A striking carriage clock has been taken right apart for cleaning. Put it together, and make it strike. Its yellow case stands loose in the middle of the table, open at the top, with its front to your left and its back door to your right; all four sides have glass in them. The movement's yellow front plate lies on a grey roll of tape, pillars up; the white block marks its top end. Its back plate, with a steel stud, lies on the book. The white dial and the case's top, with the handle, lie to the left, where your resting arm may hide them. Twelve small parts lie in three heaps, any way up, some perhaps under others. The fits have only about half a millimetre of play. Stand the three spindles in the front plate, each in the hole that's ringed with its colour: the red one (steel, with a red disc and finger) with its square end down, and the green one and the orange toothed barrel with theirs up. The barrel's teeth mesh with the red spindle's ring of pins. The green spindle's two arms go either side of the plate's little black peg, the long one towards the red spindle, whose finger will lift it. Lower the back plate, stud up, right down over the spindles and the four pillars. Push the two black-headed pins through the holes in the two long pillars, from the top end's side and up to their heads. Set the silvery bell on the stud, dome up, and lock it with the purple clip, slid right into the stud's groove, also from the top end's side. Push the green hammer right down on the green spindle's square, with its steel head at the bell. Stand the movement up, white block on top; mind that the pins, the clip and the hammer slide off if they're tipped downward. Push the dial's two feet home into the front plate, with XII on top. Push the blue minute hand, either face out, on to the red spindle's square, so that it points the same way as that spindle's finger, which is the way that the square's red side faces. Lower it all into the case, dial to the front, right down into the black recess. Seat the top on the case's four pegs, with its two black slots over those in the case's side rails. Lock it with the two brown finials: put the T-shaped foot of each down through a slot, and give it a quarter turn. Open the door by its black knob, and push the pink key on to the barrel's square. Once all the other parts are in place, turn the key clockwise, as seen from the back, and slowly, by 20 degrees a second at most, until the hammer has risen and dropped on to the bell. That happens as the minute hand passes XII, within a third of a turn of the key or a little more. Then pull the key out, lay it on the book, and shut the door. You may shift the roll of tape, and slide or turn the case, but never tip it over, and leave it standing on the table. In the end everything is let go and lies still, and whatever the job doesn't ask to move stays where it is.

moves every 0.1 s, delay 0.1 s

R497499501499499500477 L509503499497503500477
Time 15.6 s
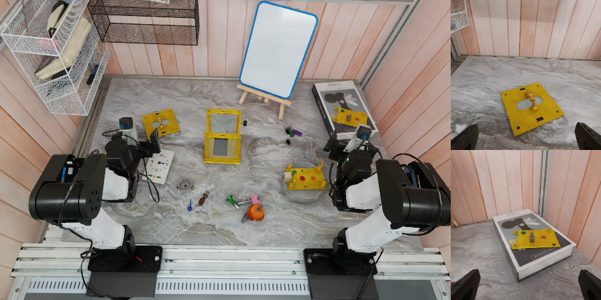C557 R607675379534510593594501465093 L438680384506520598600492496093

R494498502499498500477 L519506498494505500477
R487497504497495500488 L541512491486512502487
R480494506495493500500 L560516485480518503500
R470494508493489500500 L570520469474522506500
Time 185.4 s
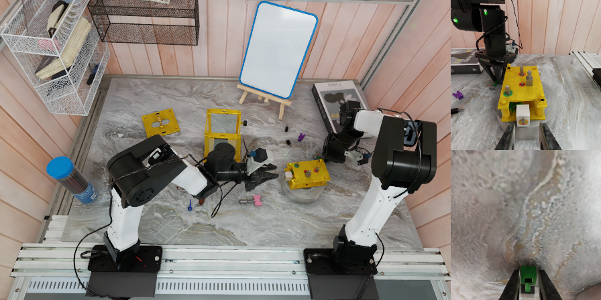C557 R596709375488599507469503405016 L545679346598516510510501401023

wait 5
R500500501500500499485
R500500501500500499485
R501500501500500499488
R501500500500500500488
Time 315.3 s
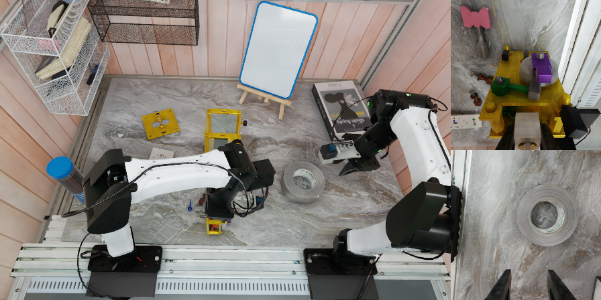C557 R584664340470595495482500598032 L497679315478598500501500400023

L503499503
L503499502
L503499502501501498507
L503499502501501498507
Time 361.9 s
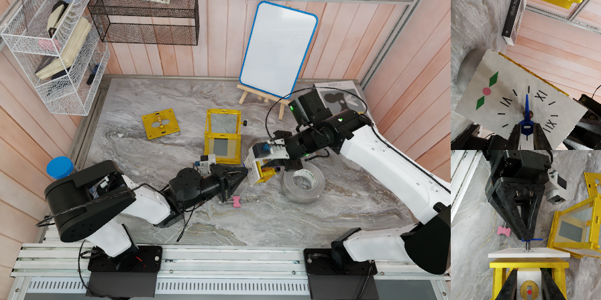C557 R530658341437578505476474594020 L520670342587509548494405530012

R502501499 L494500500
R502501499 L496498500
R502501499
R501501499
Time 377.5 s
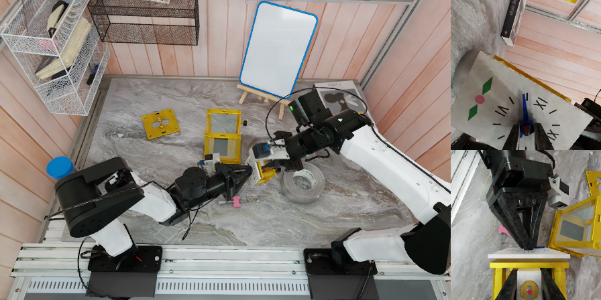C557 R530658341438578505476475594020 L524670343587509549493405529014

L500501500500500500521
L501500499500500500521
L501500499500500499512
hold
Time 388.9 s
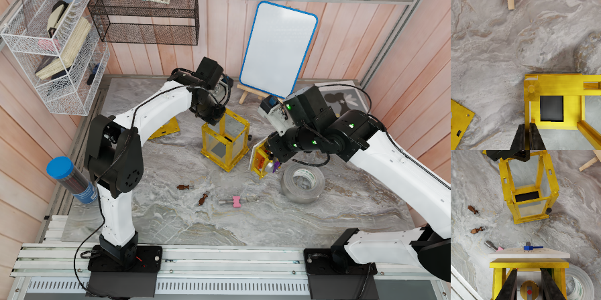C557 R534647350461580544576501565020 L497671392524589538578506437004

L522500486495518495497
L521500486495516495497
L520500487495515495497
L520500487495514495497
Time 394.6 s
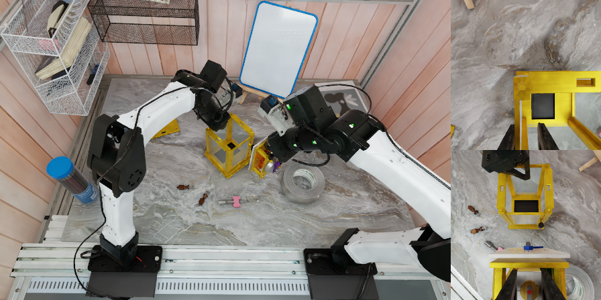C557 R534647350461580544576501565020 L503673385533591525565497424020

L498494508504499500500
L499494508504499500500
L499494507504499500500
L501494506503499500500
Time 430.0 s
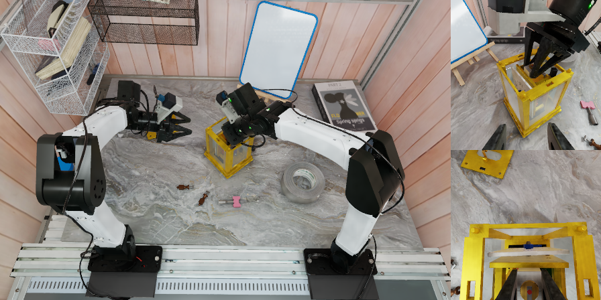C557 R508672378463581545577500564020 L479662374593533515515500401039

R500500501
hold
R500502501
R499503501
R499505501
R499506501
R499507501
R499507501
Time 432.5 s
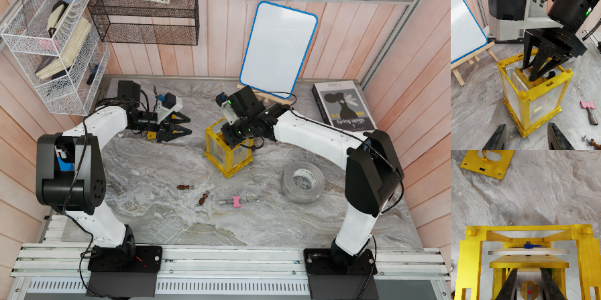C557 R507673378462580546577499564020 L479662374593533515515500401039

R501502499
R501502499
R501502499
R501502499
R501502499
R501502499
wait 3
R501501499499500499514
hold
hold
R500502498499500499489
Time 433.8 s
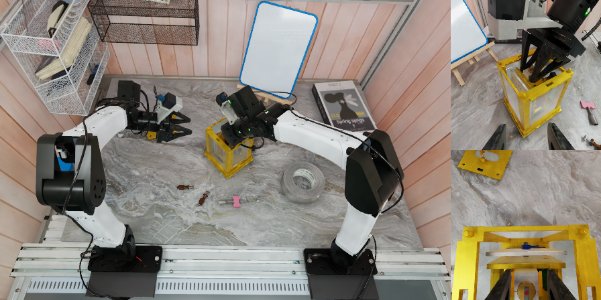C557 R508673379463580547577498563032 L479662374593533515515500401039

R500502498499499499488
R500502498499499499494
R500502498
R501502498
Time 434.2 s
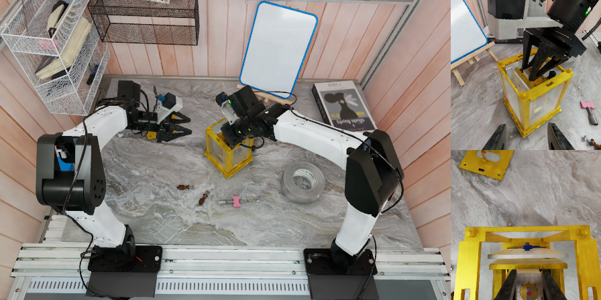C557 R507673378463580546577499564021 L479662374593533515515500401039

R501503499
R501503499499500499508
R501503499499500499508
R500502499
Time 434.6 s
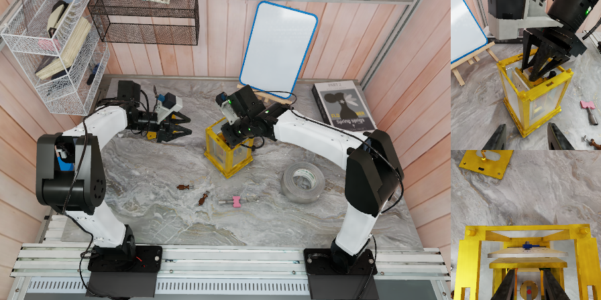C557 R508673378463581546577499564027 L479662374593533515515500401039

hold
hold
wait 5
R500497500
R500493500
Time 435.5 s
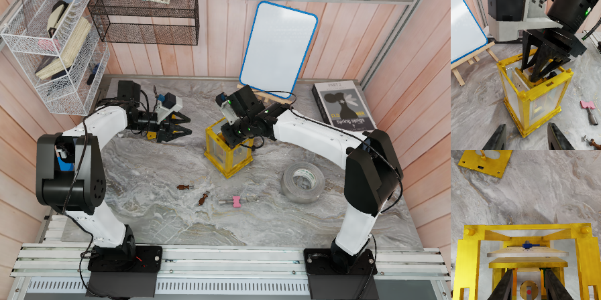C557 R508674378463581545577499564029 L479662374593533515515500401039

R500481500
R500471500
R507459501502500505500 L504496503496498504489
R515452501504500509500 L509492505492497508489
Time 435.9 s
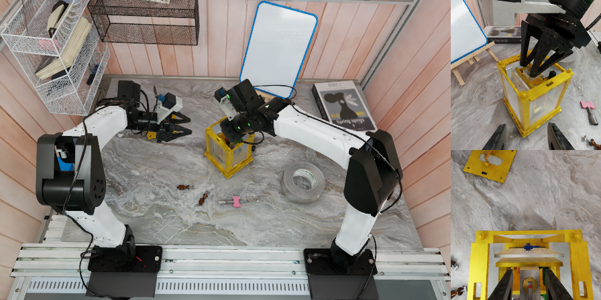C557 R506666379462580546577499564029 L479662374593534515516500401036

R529453495508499516500 L519488513484491520492
R539447492515497524500 L529486517476486530500
R546458483520495529500 L534496520473478538500
R541467480525492531500 L531512521471470543500
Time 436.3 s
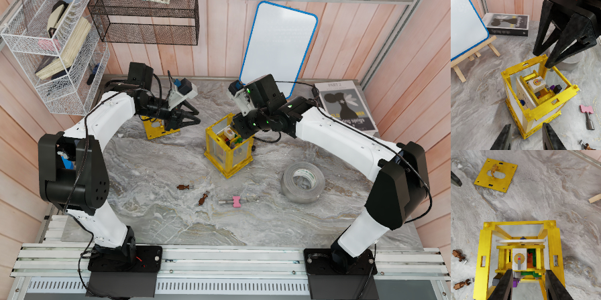C557 R519658375451570552577506564029 L491651380583554515522495402029

R533483475529490529500 L521530519475464542500
R528491472531489527500 L513537520480462540500
R523499468532488523500 L499541519488465533500
R520500467533489521500 L491538521495469527500
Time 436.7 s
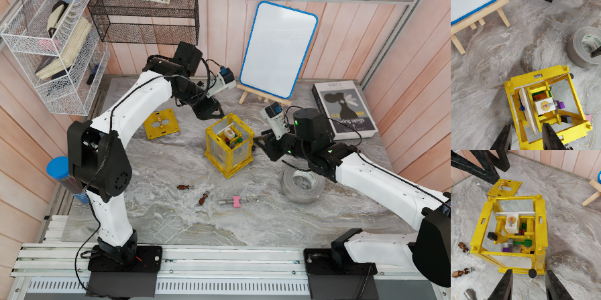C557 R532665363435547559571510570029 L504658384553582520548490413029

R511494476529490517500 L485531517498478518500
R506488484525493514500 L485521515500485511500
R501477495520495511500 L488512511501491506500
R500477499515497508500 L492509508501494504500
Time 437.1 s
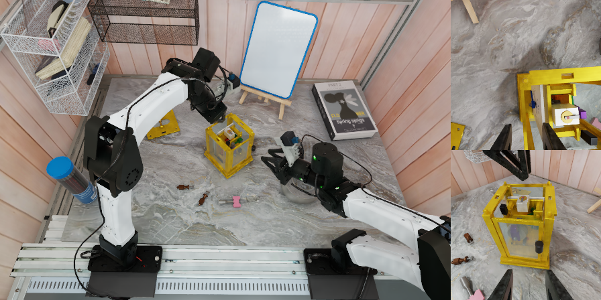C557 R535670356427529561565505576029 L501664386538589525562496422029

R501480500511498505500 L494508507501496503500
R502487499508499503500 L496506507502496503500
R503491499506499502500 L496506507502497503500
R503493499505500502500 L496506507501497502500
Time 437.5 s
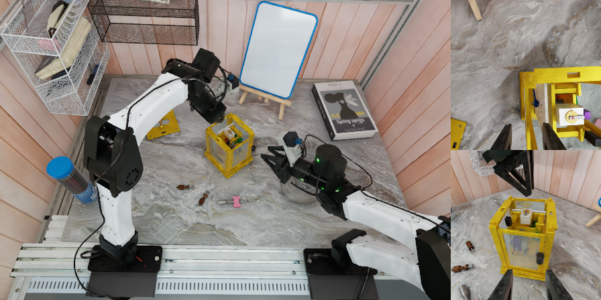C557 R535666356425524562564502577029 L500665386536590526563497422029

R503495498504500502500 L498505505
R502497498 L499505504
R501498499 L499504503
L499503501
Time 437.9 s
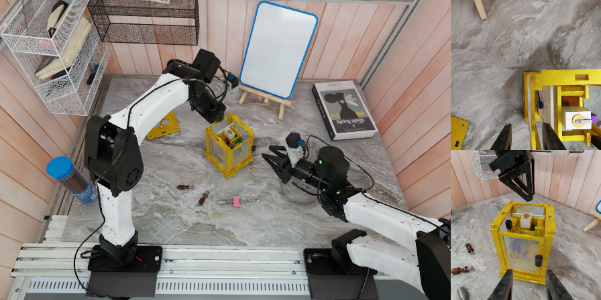C557 R535665356424520562564500577029 L500666388535590527565498424029

hold
hold
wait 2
L493499505500495500506
L486500510500490501506
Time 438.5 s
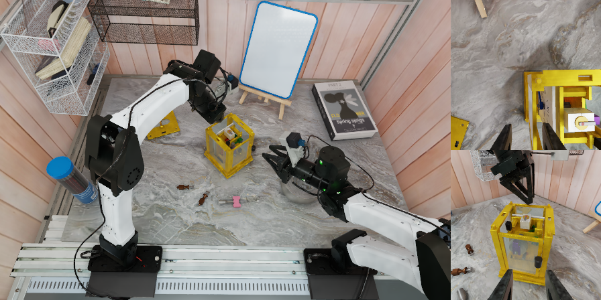C557 R535664356424519563564500577029 L500667388534590527565498424030

L468505521500479501505
L454510529500469502500
L437519534501458501500
L427523536502451501500
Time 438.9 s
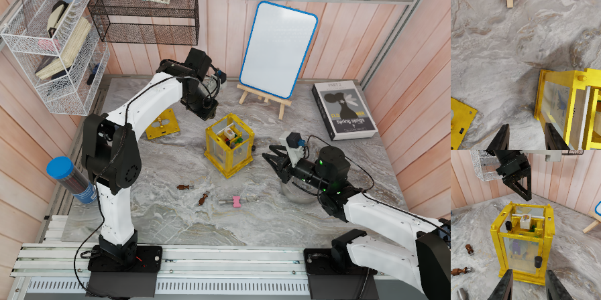C557 R535664356424519563564500577029 L490669394527590533580498439034

L421528533504447501500
L420525531507446500500
L420528525510446500500
L420531521512447500500
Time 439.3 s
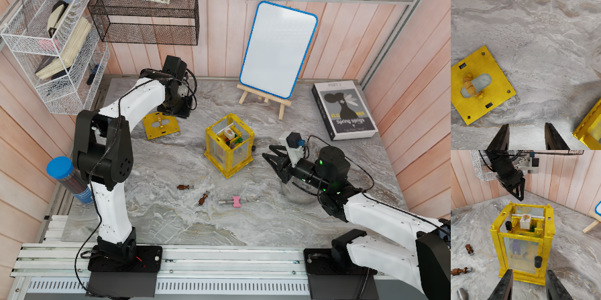C557 R535664356424519563564500577029 L465681403505591541599500488034

L440529518512457500500
L460525518512467500500
L483515518510481501500
L496508514508490501500
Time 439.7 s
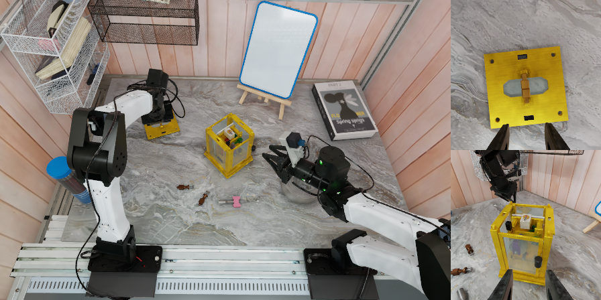C557 R535664356424519563564500577029 L446693406486589544595500530034

L500500511506495501500
L501497507504497501500
L502497504502498502500
L502499502
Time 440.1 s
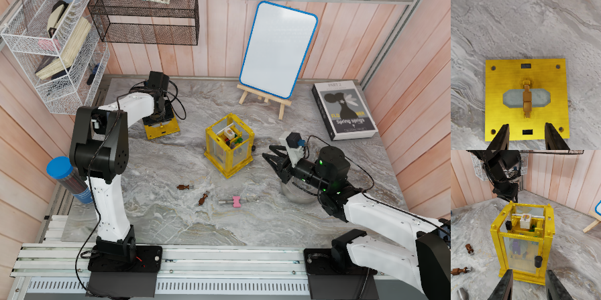C557 R535665356424520562564500577029 L445694409484587547593498536034

L502499502
L503498502
L502497502
L502497502
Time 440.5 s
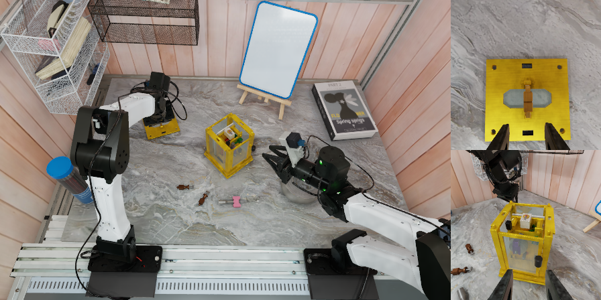C557 R535665356424520562564500577029 L445695408482586547593499537034

L500497502
L500497502
L500497502
L500498501
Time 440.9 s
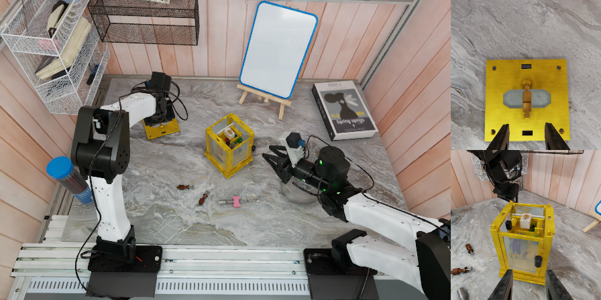C557 R535665356424520562564500577029 L445694409481586548593500537034

hold
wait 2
L498503501
L496505502
L494512506
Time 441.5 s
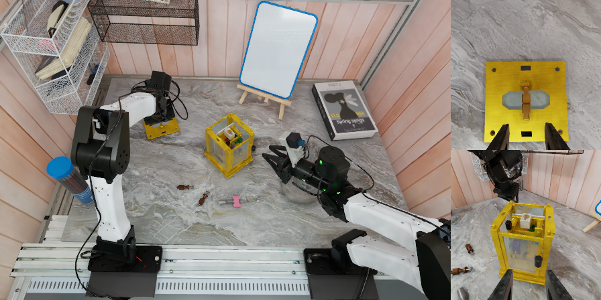C557 R535665356424520562564500577029 L445694409481586548593500537034

L493517510
L493518513
L492516514
L492510513
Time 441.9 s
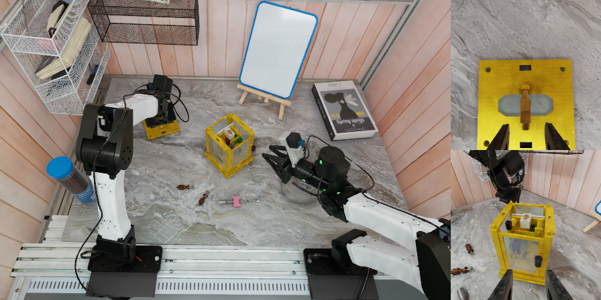C557 R535665356424520562564500577029 L444701411481587546593501537034

L494507512503501499500
L495504510503501499500
L496503508
L496501506
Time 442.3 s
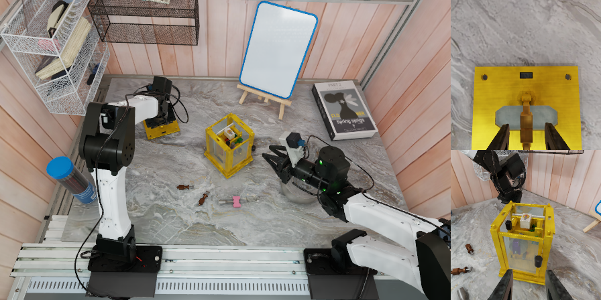C557 R535665356424520562564500577029 L444703413481586547593500538034

L496500505
L496500504
L496500503
L496500503500501499478
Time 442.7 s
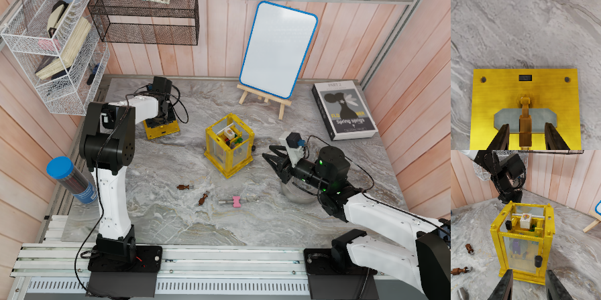C557 R535665356424520562564500577029 L444703414481586548593500538034

L497500502500501499478
L500500502500501499487
L501501500
hold
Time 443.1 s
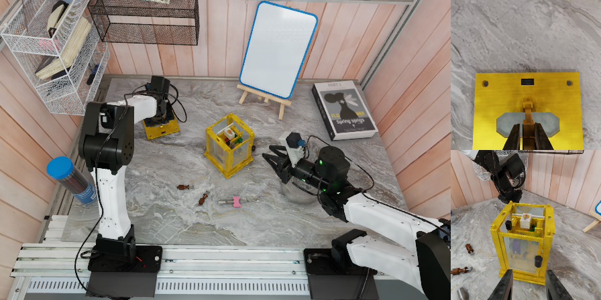C557 R535665356424520562564500577029 L443703414481586548593500537014

hold
hold
hold
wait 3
L500500500500500500487
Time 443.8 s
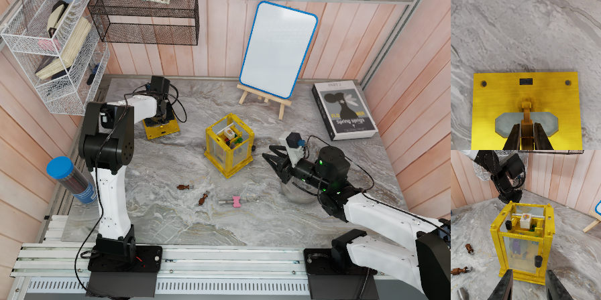C557 R535665356424520562564500577029 L443703414482586548593499537014

L500500500500500500487
L500500500500500500490
L500500499500500500490
L500500500500500500490
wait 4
L500497499
L500494499
L500485499
L500476499
L508457496499504500490
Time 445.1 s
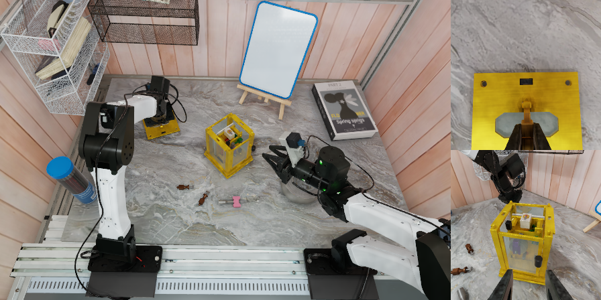C557 R535665356424520562564500577029 L443703414482586547593500537011

L517439493500507500490
L532419488502515499490
L543403482504521499490
L557399476505527499490
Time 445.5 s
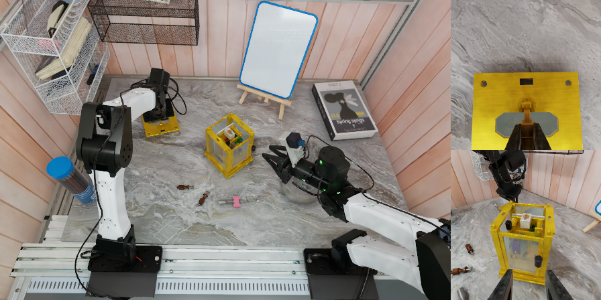C557 R535665356424520562564500577029 L446693411485589544595501530011

L563404470504531499490
L565417464501533499490
L564427459499535500490
L567437455499537500490
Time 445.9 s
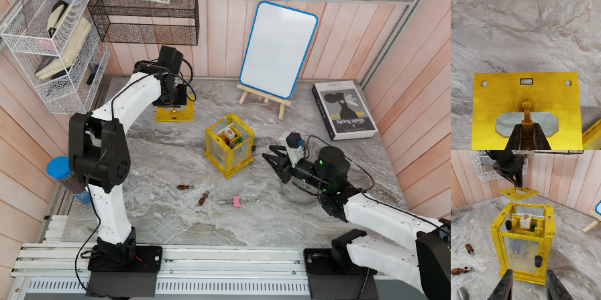C557 R535665356424520562564500577029 L468666404503588548600499497011

L570441451500539499490
L575449448502541498490
L577455448503543497490
L578471448504544497490
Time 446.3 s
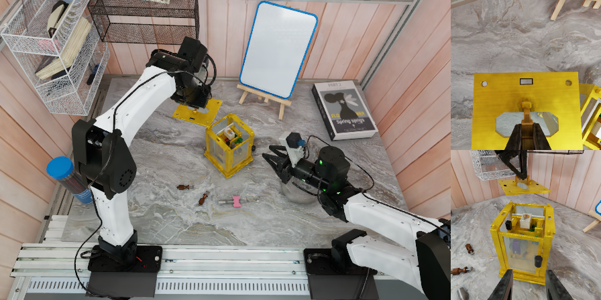C557 R535665356424520562564500577029 L491656391520589541591499458011

L578483449505544496490
L554497464505533495490
L532507480505522495490
L512505493505511495490
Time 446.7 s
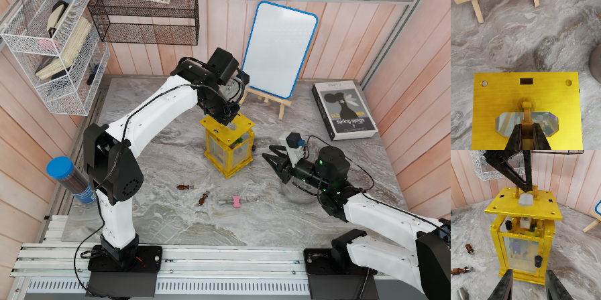C557 R535665356424520562564500577029 L509658378533589530571497429011

L504492502507505495490
L503490501506503496490
L501489499504502497490
L500489498503502497490
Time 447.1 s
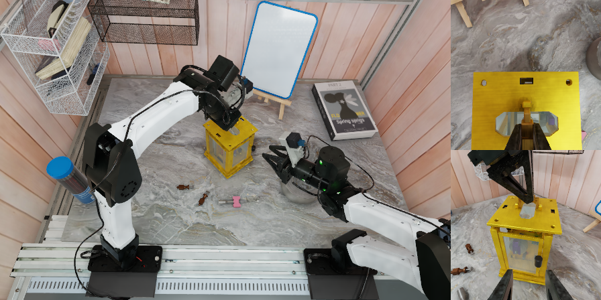C557 R535665356424520562564500577029 L511661378537588530567498425011

L500489497503501497490
L500489497503501497490
L500489497503501497490
L500489496502501498490
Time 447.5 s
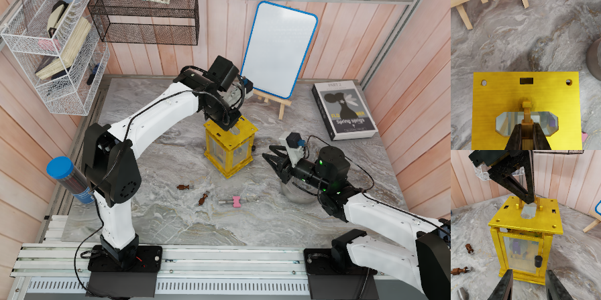C557 R535665356424520562564500577029 L511661378537587531566498425011

L500489497
L501489498
L501491499
L501494499
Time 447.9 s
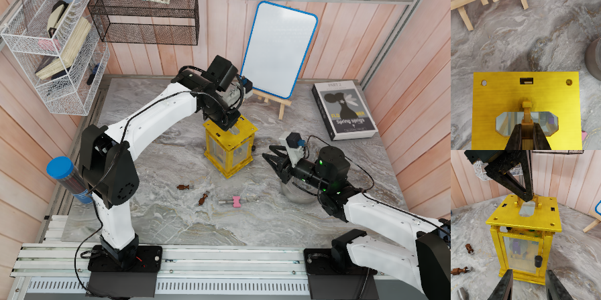C557 R535665356424520562564500577029 L510659378538587532566498425011

L501496500
L501498500
L501498501
L501498501
L501498501
L501498501
L501498501
L501498501
L501498501
L501499501
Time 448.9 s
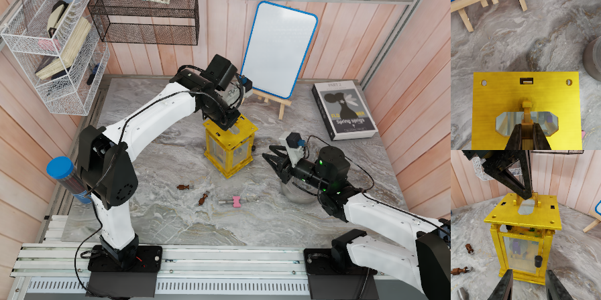C557 R535665356424520562564500577029 L510658377539586532566498425011

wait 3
L502501499
L503501497
L502502496500499501490
L500504495499498502490
L500506496499498502490
L500508496499498502490
L499508497499498502490
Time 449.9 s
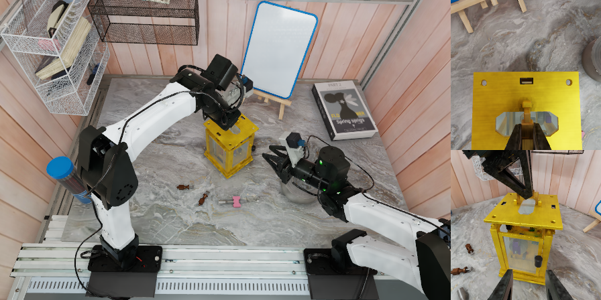C557 R535665356424520562564500577029 L511658377539586532566498424011

L498509497500498502490
L498509497500498502490
L498509497500498502490
L499506498
L500506499
